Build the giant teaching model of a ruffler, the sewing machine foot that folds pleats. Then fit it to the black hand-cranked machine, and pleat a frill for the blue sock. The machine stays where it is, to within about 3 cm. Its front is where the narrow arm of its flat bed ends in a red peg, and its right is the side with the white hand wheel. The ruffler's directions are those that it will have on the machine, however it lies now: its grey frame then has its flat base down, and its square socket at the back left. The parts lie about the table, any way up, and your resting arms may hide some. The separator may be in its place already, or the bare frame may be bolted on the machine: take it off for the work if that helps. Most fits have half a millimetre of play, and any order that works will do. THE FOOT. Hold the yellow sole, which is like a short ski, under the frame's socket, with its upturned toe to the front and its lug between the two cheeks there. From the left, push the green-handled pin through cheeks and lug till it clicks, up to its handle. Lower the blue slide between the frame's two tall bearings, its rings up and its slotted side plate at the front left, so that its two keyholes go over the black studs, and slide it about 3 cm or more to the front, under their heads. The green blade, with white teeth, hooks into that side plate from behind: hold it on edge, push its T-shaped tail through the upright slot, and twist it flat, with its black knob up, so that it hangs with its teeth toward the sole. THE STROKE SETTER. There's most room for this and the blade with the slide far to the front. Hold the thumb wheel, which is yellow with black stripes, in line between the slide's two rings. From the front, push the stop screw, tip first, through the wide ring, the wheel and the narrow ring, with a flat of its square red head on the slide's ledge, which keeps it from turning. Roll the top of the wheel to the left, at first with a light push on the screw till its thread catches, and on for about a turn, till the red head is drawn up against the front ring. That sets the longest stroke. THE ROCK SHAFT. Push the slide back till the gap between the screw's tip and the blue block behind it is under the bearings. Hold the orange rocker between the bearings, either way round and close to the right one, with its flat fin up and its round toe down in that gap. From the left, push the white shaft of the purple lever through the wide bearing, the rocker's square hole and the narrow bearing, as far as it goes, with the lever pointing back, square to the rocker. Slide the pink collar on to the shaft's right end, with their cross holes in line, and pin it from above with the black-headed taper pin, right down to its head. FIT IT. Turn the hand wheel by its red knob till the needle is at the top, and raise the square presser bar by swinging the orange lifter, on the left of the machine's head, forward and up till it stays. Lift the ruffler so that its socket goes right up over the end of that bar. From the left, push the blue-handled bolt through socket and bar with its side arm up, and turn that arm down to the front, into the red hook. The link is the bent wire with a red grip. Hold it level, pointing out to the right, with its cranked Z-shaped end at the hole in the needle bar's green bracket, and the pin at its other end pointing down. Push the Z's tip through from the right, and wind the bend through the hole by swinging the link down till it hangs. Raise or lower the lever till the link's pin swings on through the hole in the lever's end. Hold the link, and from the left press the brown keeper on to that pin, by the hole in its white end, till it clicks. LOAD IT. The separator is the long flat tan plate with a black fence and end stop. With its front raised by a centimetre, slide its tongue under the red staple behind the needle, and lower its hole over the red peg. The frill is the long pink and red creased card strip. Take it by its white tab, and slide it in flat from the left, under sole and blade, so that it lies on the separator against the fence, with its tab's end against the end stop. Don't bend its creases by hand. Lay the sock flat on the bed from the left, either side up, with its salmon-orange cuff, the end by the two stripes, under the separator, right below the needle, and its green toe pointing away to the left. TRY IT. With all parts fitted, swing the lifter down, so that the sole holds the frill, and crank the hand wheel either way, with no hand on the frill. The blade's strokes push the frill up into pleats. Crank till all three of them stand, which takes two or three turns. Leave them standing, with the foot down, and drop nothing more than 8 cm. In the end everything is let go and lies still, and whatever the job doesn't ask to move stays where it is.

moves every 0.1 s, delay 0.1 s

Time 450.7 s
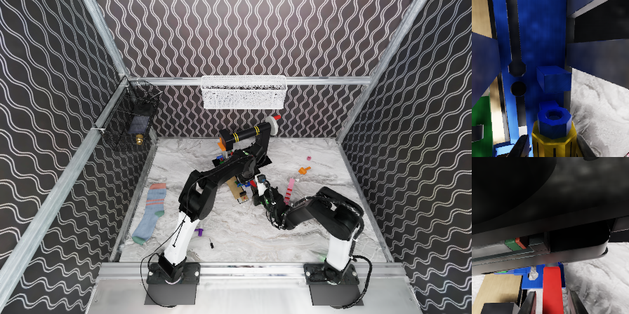C550 R521707375460533585591503542027 L516709385512595528588477542038

L502498502
L502498501
L502498501
hold
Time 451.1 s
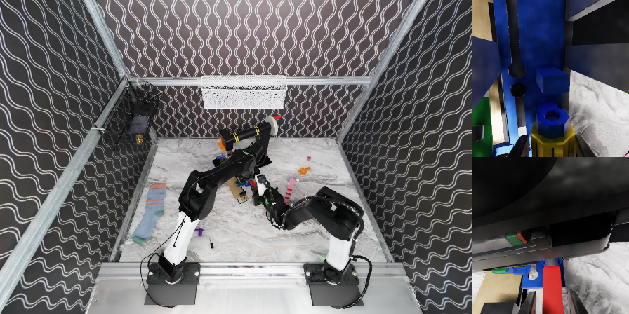C550 R521707375460534585591503542027 L516708385512595529588476542038

hold
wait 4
R500500501500500500517
R500500501500500500517
R500499500500500500510
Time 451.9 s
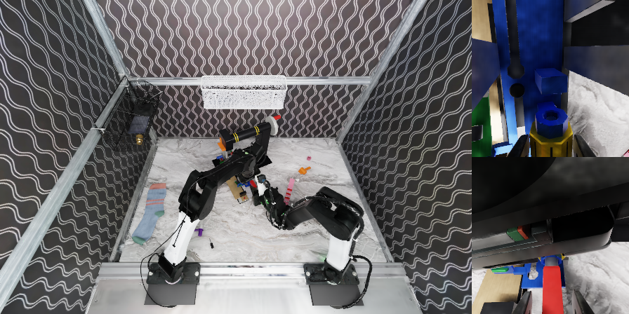C550 R521707375460534585591503542039 L516708385513595529587476542038

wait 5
R500500499 L499499499
R500499497499499499500 L498498497499500501500
R501497496 L497494497
R502495495 L497491497
R502491494 L496487495
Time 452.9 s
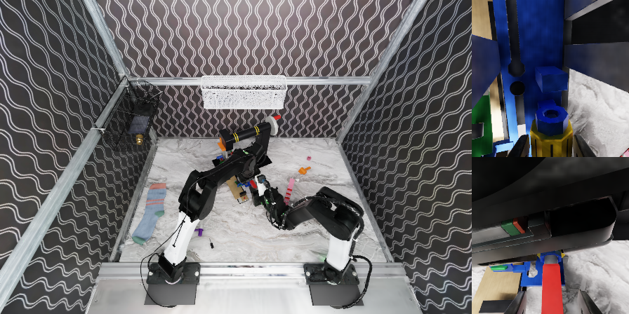C550 R522708375460535585591503542044 L516708385513595528588476542038

R502486494 L495484493499500501500
R500484495501500502500 L492477487498501501500
R499485496 L490467483499501501500
R499489497 L485457479501503501500
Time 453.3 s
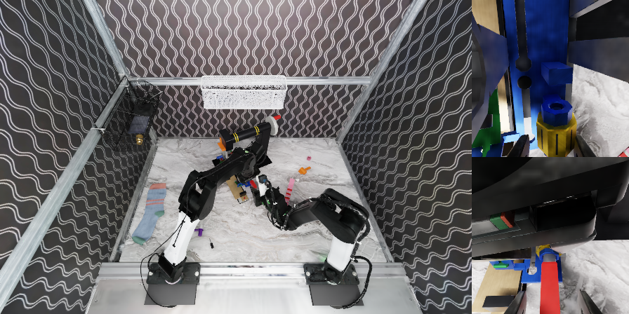C550 R523706374460535585591503541044 L515707384511596526588478543038

R499493497 L481450476504506500500
R499494498 L484460480504506500500
R499494498 L478474475503508502500
R499494498 L473486471501508504500
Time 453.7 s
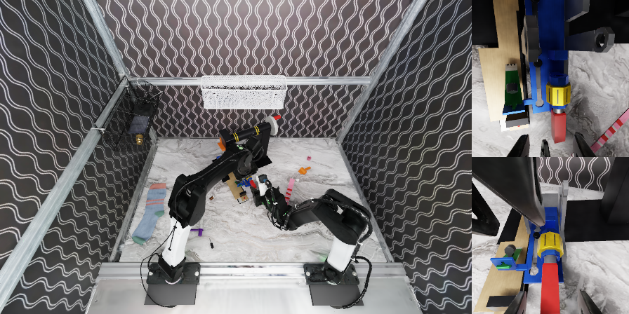C550 R522705373460535585591503542044 L511692379514595529588475539038

R499493498 L469493468500509506500
R499500497497498501500 L469489469502509504500
R499508497492497501500 L468488468503510504500
R498516495486495501500 L467491466503510504500
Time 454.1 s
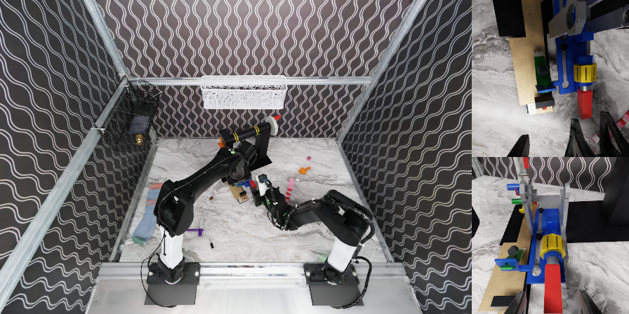C550 R522704373459535585591504542044 L504690371512595527591478535038

R497515496488495500500 L477495477503508503500
R496507502488495503500 L478499478503508503500
R494499507489495505500 L476503476503508503500
R493494510488495507500 L469506468502508504500
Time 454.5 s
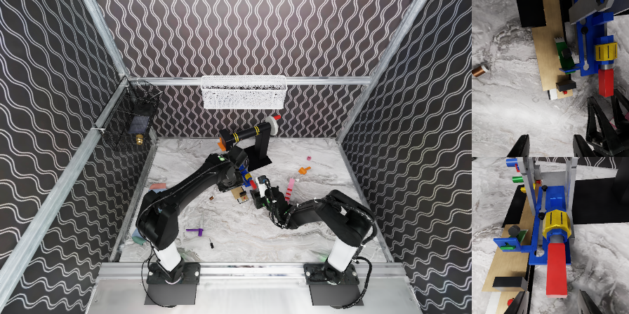C550 R522709371456546577589509545044 L495688360512595527594480527038

R494494507491496506500 L477501478503507503500
R494496506490496505500 L479502479504507503500
R493499505488495505500 L478508477503508504500
R494497508487495506500 L470515468502508505500
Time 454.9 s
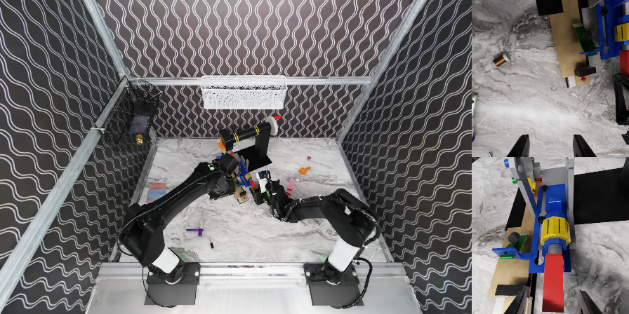C550 R521708373453551572588518545044 L487688352512595528596481522038

R495496507490496505500 L477509477502507504500
R495497505490495505500 L478510479503507503500
R494498505488495505500 L478514478503507504500
R494496508487494506500 L471522470502508505500
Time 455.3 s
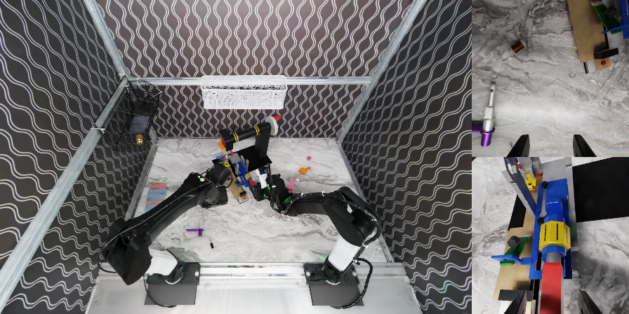C550 R521708375449556565586526545044 L480691343512595528597483516038

R495496507490496505500 L479515479502507505500
R495500504489495505500 L480515481503507504500
R495505502487494504500 L479519480503507505500
R494504505485494505500 L472527472502508506500
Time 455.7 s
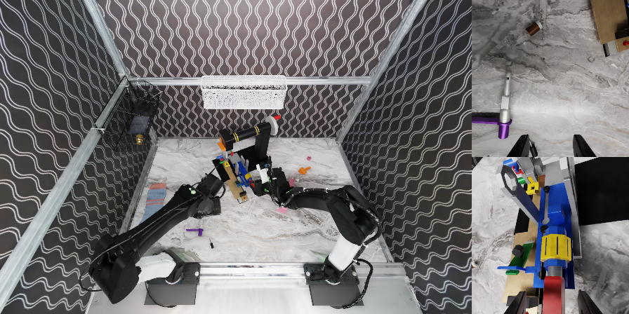C550 R520705377445559559583534544044 L474695335512595528598485511038

R496504506488495504500 L479519480502506505500
R496510504487495504500 L481520483503506505500
R496514501485494504500 L480525482502507505500
R496512504484494504500 L476531476501508506500
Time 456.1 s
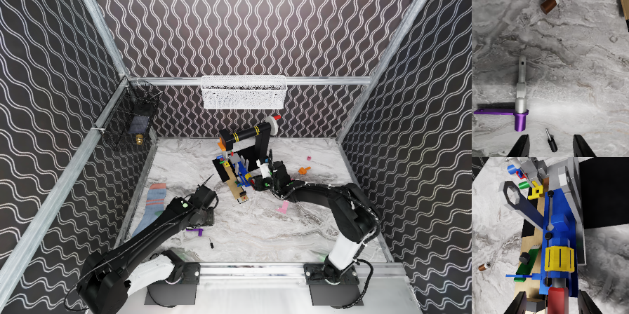C550 R519703380441560554580541543044 L469700329511595528599487506038

R496510503487495503500 L481524482502506505500
R496508503486495504500 L485520487502505504500
R496510502485494504500 L487519489501503504500
R496510504484494504500 L487520488500502504500
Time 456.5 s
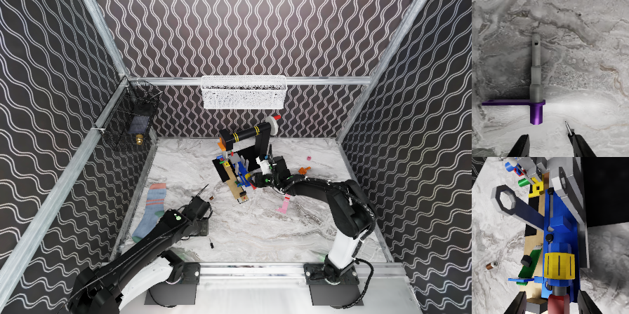C550 R519703382437563545577549540044 L463707321510595529599489501038

R498511502486495504500 L488517491500501503500
R498510502490496503500 L491512495501501503500
R498509502493497502500 L494508498501502503500
R498507506495498502500 L496506499501502503500
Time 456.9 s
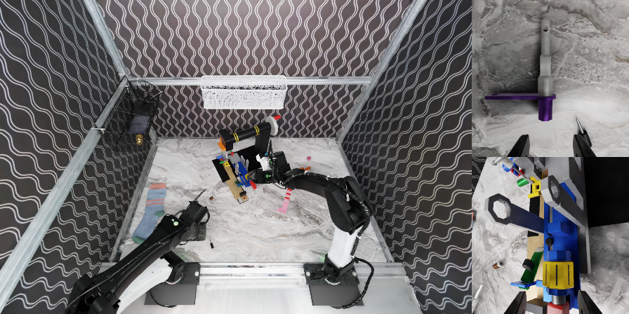C550 R518703384434565538575555537044 L461710319510595528599489501038

R499505508497498502500 L496506499501502503500
R499505510497499502500 L496506499501502503500
R499505510 L496506500501502503500
R499506509498499501500 L496506500
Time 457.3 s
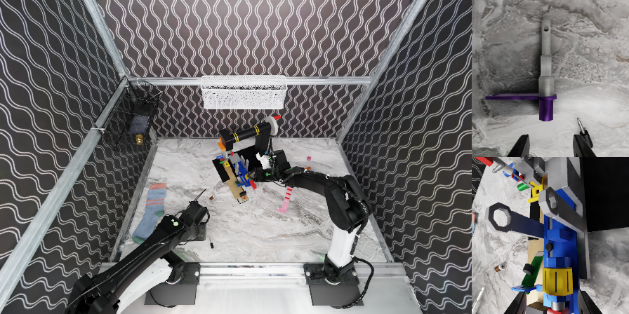C550 R518702386433564538575556536044 L460711319509595528599490501038

R499507506498498501500 L497503500
R499509503497498501500
R499509503497498501500
R499509502497498501500
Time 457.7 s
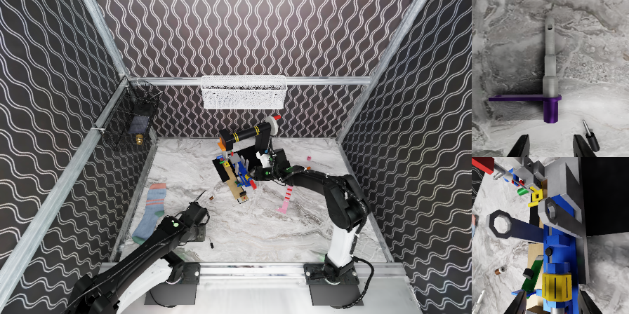C550 R518702387433564538575556536044 L459712319508595529600492499038

R499508503497498501500
R500507502
R499504500
hold
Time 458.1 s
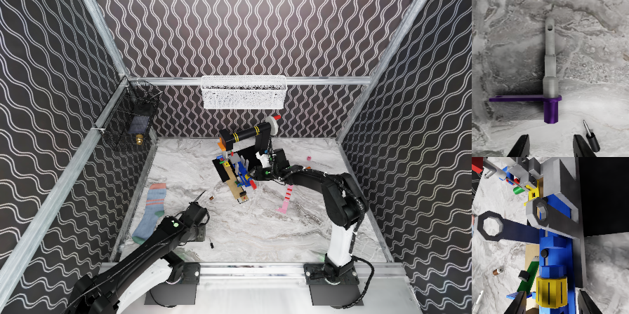C550 R518703388433564537574557535044 L459712319508595529600492499038

hold
hold
hold
hold
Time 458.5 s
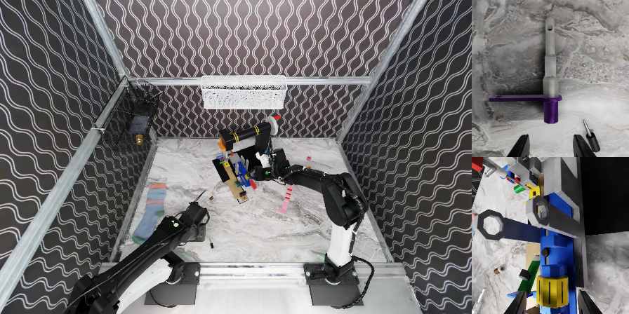C550 R518704388432564536573558536044 L459712319508595529600492499038

hold
R497503499500499499495 L505503507503500498500
R494507499500499500495 L510505515506500496500
R493509499 L508511514505500497500
R493510498 L506514512503500498500
R492507499 L504513508
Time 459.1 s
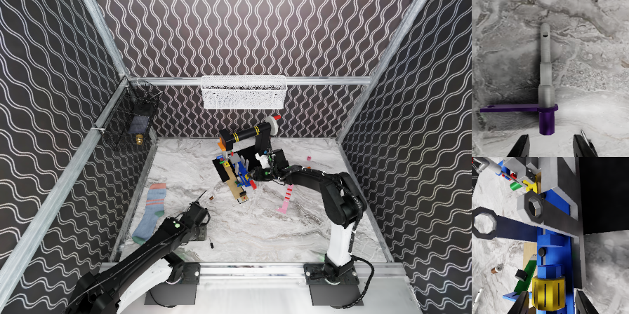C550 R518706388432565534574558535039 L461714321510594532600490499038

R492505500 L503511507
R493506500 L503508507
R493507500501500501500 L503508506501500499500
R495506500 L503506505
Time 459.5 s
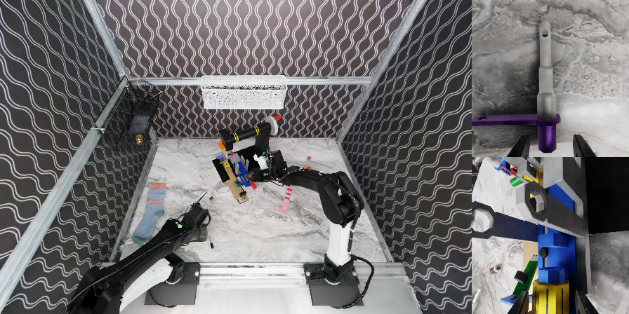C550 R516707387432565534573558537039 L461718322510594532600490499038

R496505500 L501506502499500500500
R497502500 L500505500499500501500
R497501500 L498506498498500501500
R497501500 L498505498
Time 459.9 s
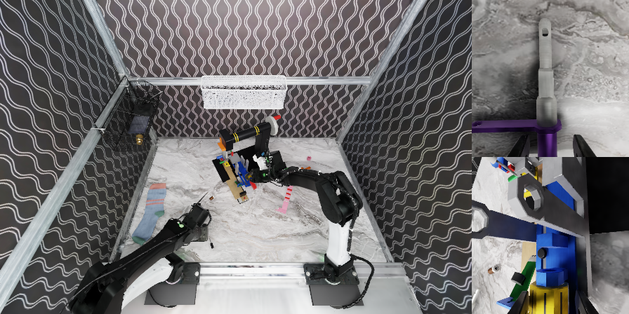C550 R515708388432565533573558537039 L461720322509595531600491499038

R497501500 L499503499
R498502499
R500503499
R501504499
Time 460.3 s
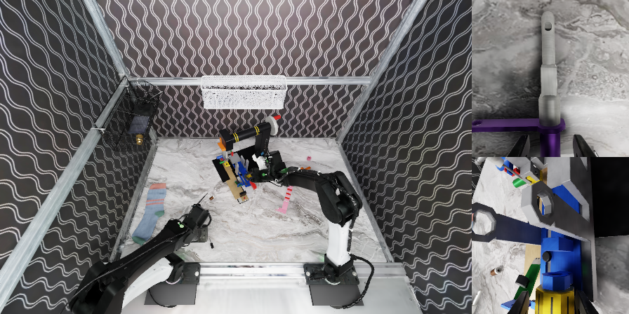C550 R514708388431564534572558538039 L460721321508595531600492499038

R502504499
R502503499
R502502500
hold
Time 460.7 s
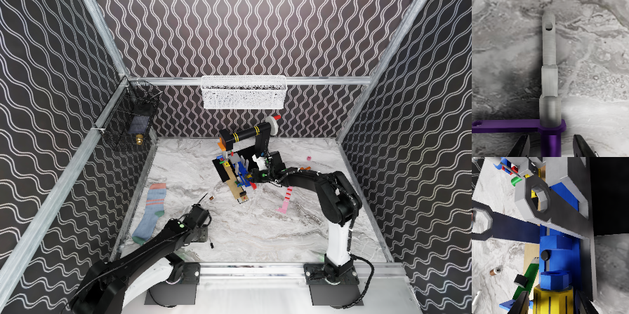C550 R514708387431564534572558537039 L460721321508595530600492499038

hold
hold
L501500500500500500462
L501500500500500500462
L501500500500500500484
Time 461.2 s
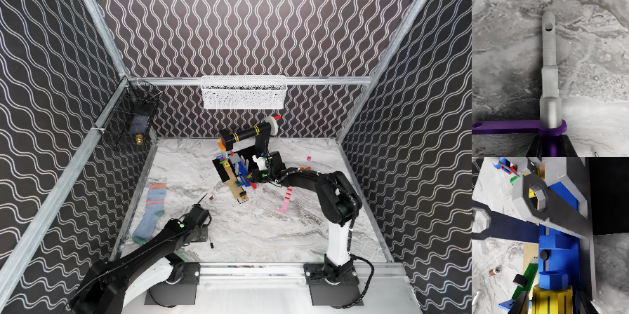C550 R514709387431564534572558537039 L460721321508595530600492499016

L501500500500500500486
L501500500500500500486
L500499500500500500486
L500499501
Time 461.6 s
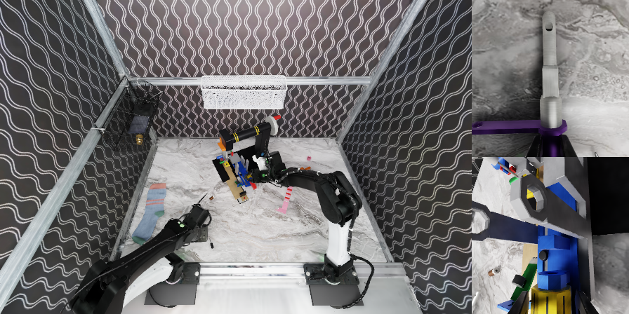C550 R515709388431564535573558537039 L460721322508595530600492499015

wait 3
R500500499499500500488 L496495493497500502490
R500500499499500500488 L491491486493500504490
R500500499499500500493 L496479493495505503490
L502468501497510501490
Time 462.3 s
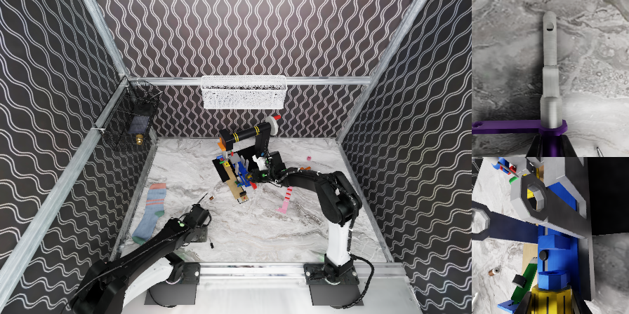C550 R515709388431564535573558537032 L459720320506596527600494499015

R503503500501501495500 L509465516500516500490
R507506501502502491500 L512467524501520499490
R507506501504502487506 L510479527500523501490
R506505500505502484500 L508488527498524502490
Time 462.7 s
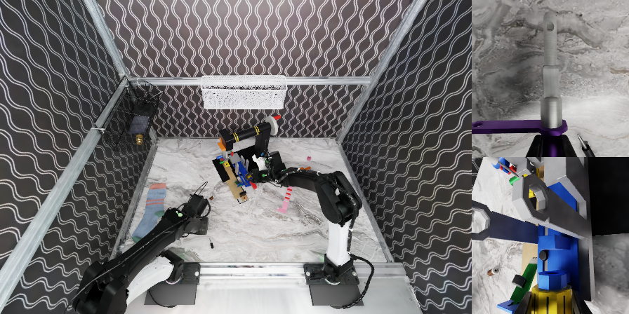C550 R515709388432564535573557537032 L462711325510596528599493489015

R507505500506503481500 L506492529498525501490
R509505500507503479500 L506492534500525500490
R511505499508503477500 L505492539502526498490
R512505499508503476500 L505494541503526497490
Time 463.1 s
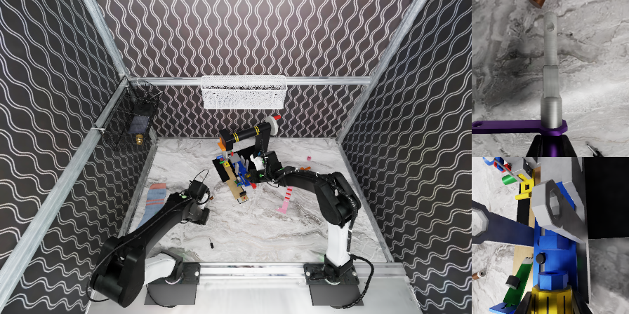C550 R514709388441570540580544540032 L462710335511598518595495469015

R513504499509503475500 L502497543504526496490
R513504499509503475500 L500498543504526496490
R513503499509504474500 L496500544506526495490
R513502499509504474500 L494502545506526494490
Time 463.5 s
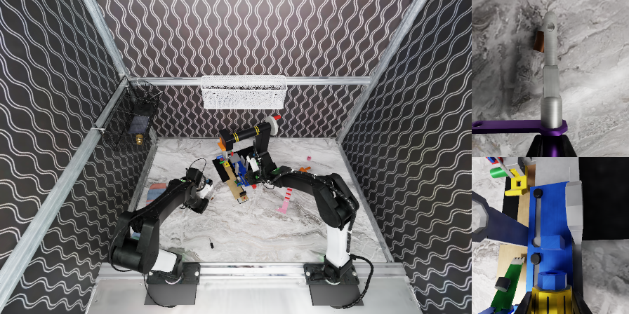C550 R514709388456576547587524543032 L460711348516598514586493450015

R513502499506503480500 L498500531506520495490
R512502500506503482500 L498501528506519495490
R511501501506503484500 L497501526506518495490
R511501501506503483500 L496502528506517494490
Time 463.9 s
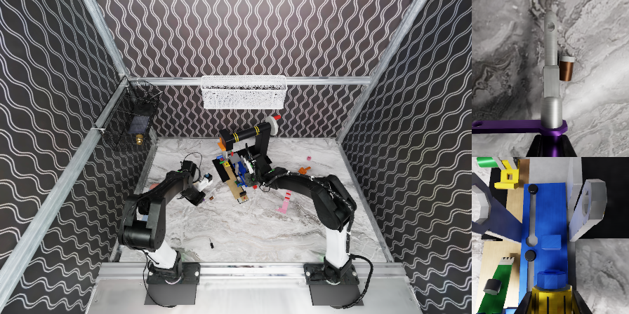C550 R515709388469578554590506543032 L457714358521597513576492436015

R511501501504503487500 L496500521505512495490
R510501501504503486500 L498498515504507496490
R510500501505503485500 L498498512502504496490
R511500501505504484500 L496499513501501497490
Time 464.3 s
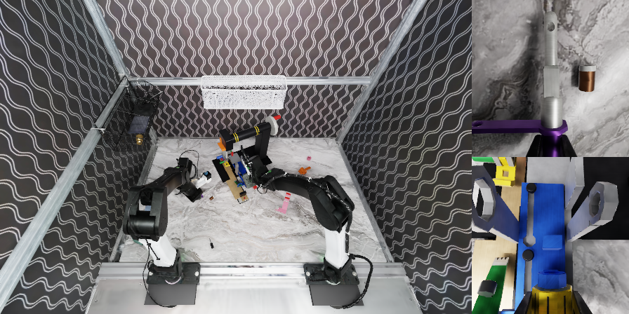C550 R515709388476578558590495543032 L454717363524596513570492429015

R511500501504503486500 L496499511501500497490
R511499501506503483500 L499497507501500497490
R510499500507504480500 L502495505502501497490
R511498500509504477500 L503494504502501497490
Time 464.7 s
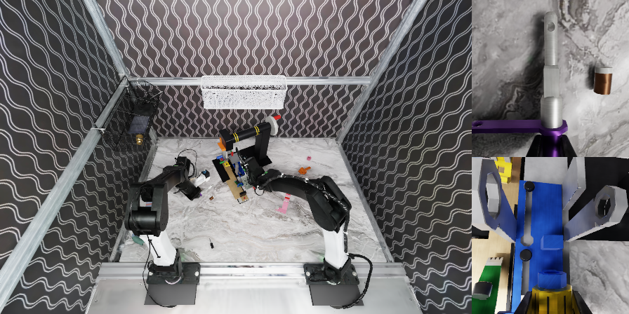C550 R515709388485577562589483542032 L452718365524596512571491430015

R511497500510504476500 L503494504502501497490
R510497500510504476500 L503495504501501497490
R510496500510504475500 L503494504501501497490
R510496500510504475500 L503495503501501497490
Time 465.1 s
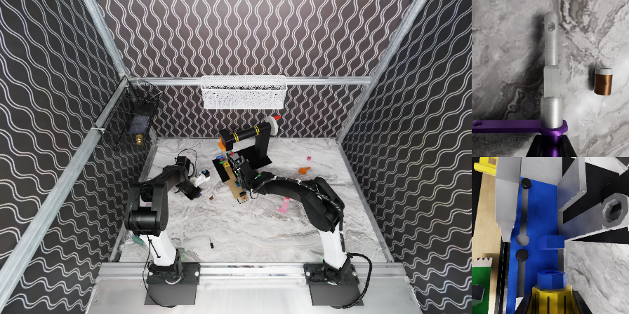C550 R515709388500573569584463539032 L452717366524596513571492430015

R510495500510503475500 L502497500
R507496499508503481500 L502499498
R504498498505502486500 L501500498
R502500498503501491500 L500500498
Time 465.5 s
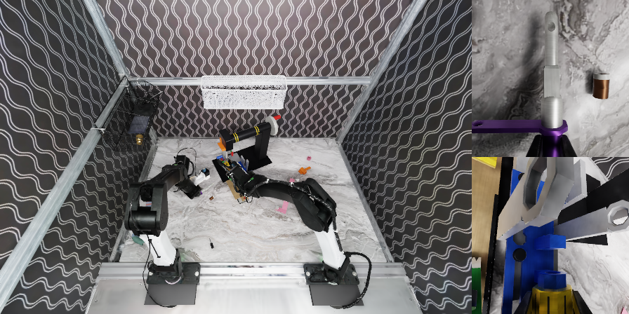C550 R516709388513566574576446535032 L453717367527595514570491429015

R501500498502501494500
R501500498501501495500
R501500498501501496500
R501500498501501496500
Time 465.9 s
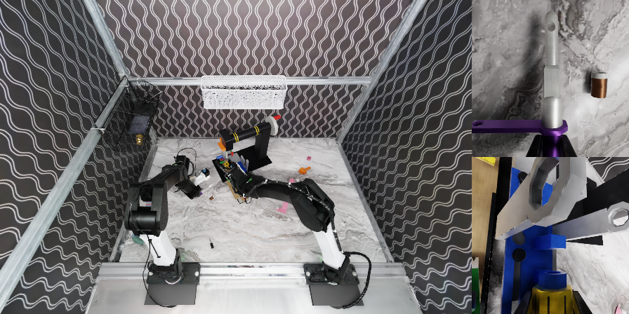C550 R516709388515564575574443534032 L453717367527595513570490429015

R501500498501501496500
R501500498501501496500
R501500498500500497500
R501500498
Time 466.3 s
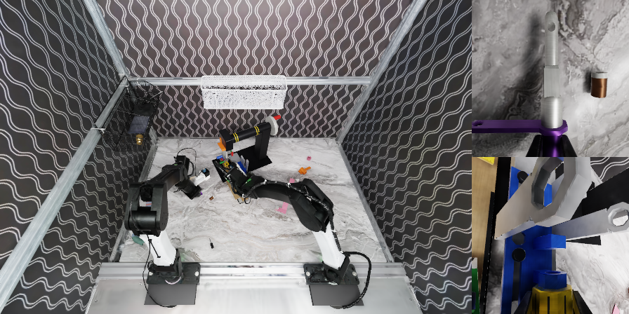C550 R516709388517563576573441533032 L453717366527595513570490429015

R501500498
R501500498
R501500498
R501500498
R501500498
R501500498
R501500498500500499514 L501502503502499500490
R501500498500500499507 L501504505503499500490
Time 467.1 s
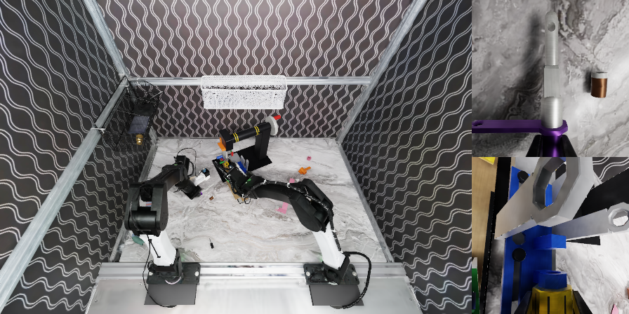C550 R515709388517563576573440533032 L453717366527595513570490429015

L501509505503499501490
R498502499 L501515503
R500499499498500502506 L501518497499498501490
R500498496497501500506 L501520493497498501490
